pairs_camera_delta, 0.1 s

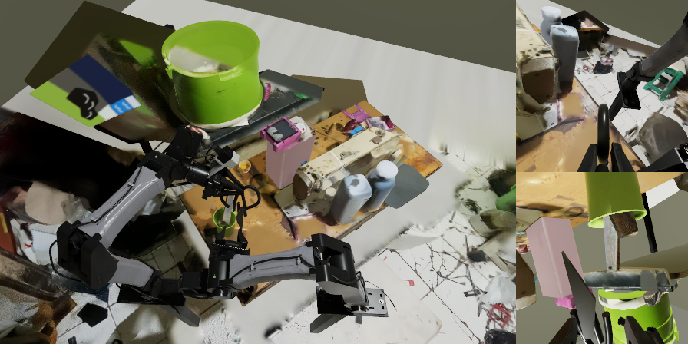R -75 173 847, 1 -56 83, -97 -21 -13, 40. L -50 47 804, 91 36 20, -10 66 -74, 13. Camera 993, 0 -56 -83

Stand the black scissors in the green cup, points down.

R: position x=+0 y=+8 z=-3 rotation rx=+0.4 ry=+1.4 rz=-0.2 | L: position x=+4 y=-14 z=-15 rotation rx=+9.8 ry=+5.4 rz=-3.8 grip=-13
